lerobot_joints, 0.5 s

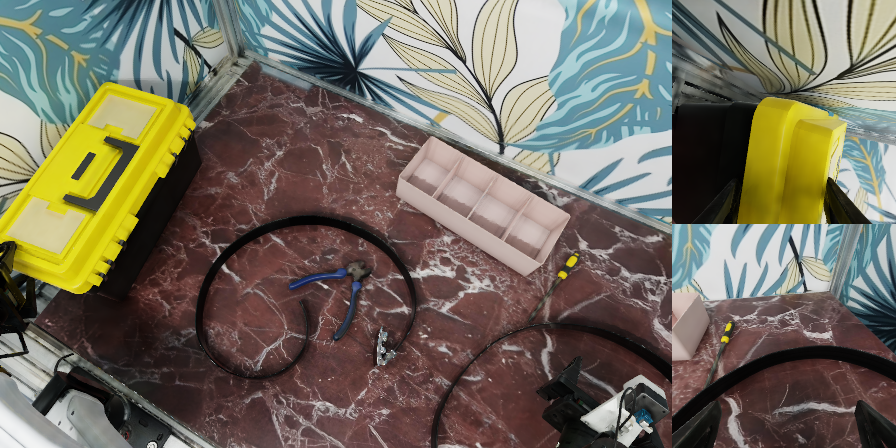R joints 4 85 22 44 18 3, 385 -326 103, 91 -23 -33, -23 -97 5, 93. L joints 91 32 25 -33 46 -56, 123 496 158, 71 52 -47, 41 23 88, 57. Camera 166 -20 748, 36 21 -91, 48 -88 -1
{"right_j1.pos": 3.6, "right_j2.pos": 85.0, "right_j3.pos": 21.7, "right_j4.pos": 44.4, "right_j5.pos": 17.9, "right_j6.pos": 3.2, "right_grip.pos": 100, "left_j1.pos": 90.7, "left_j2.pos": 32.4, "left_j3.pos": 24.9, "left_j4.pos": -32.9, "left_j5.pos": 46.2, "left_j6.pos": -56.3, "left_grip.pos": 61}

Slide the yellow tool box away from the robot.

{"right_j1.pos": 3.6, "right_j2.pos": 85.0, "right_j3.pos": 21.7, "right_j4.pos": 44.4, "right_j5.pos": 17.9, "right_j6.pos": 3.2, "right_grip.pos": 100, "left_j1.pos": 85.0, "left_j2.pos": 30.1, "left_j3.pos": 23.8, "left_j4.pos": -29.6, "left_j5.pos": 43.6, "left_j6.pos": -64.6, "left_grip.pos": 27}
